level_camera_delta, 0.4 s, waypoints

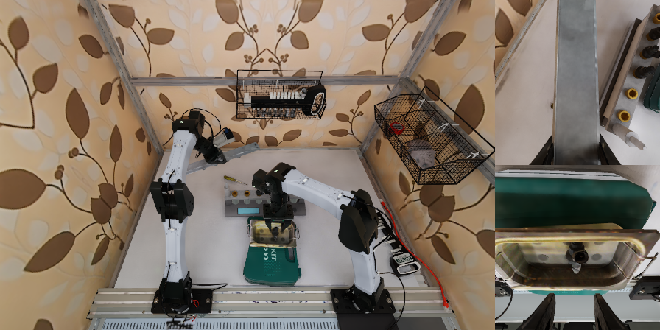R 95 747 355, -1 96 -28, 100 0 -4, 40. L -115 657 626, 52 82 22, 42 -3 -91, 38. Camera 879, -1 75 67, 100 1 0

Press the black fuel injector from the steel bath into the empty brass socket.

R501504503500500500501 L500500500500500500462
